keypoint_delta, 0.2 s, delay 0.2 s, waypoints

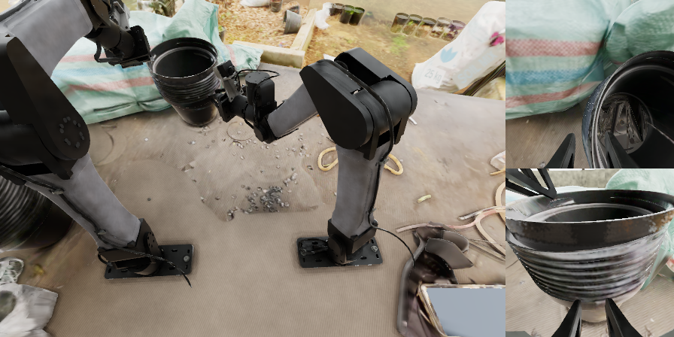R -107 416 513, -76 16 63, 64 1 77, 26. L -296 335 563, 4 75 66, 97 -20 16, 30. Camera 555, 1 85 52, 100 -1 0

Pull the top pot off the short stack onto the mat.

R500501500504498504499499497 L501505497506488510498492510
